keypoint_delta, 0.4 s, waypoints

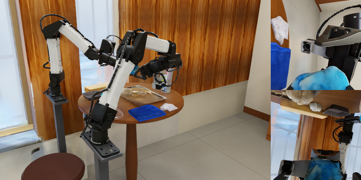R 27 331 1253, -70 42 58, -57 17 -80, 79. L -11 320 1272, 88 29 -37, 22 -95 -20, 54. Camera 518, 0 32 95, 100 0 0

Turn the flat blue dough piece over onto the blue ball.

R486469475516529496612614486 L462502465453610472463551546
